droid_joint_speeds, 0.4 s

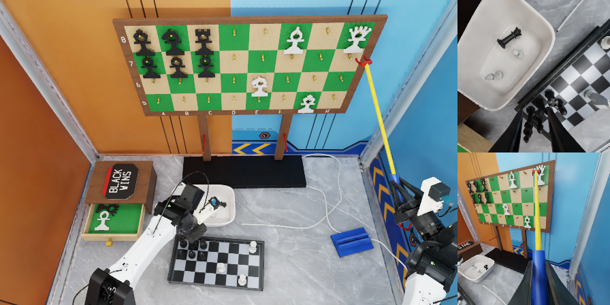R joints -40 83 74 14 -60 4, 400 -439 419, 93 36 4, 36 -93 0, 18. L joints -26 112 97 -59 3 24, 387 103 126, 21 -16 -96, -76 -64 -6, 37. Camera 4 -18 1129, 57 1 -82, 1 -100 -1

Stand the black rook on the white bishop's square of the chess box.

[0.00, 0.00, 0.00, 0.00, 0.00, 0.00, 1.00, -0.11, -0.11, -0.14, 0.00, 0.04, 0.21, 0.66]
